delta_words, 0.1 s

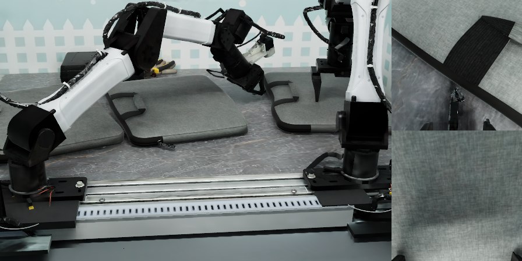R 345 459 1249, 1 100 7, 99 0 -11, 78. L 158 471 1352, 51 72 47, 58 11 -81, 40. Camera 502, 0 40 91, 100 0 0

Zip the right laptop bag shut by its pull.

R left 5 down 25 near 16 tipnear 4 tipleft 2 close 1 L left 1 down 7 away 4 ccw 4 open 1
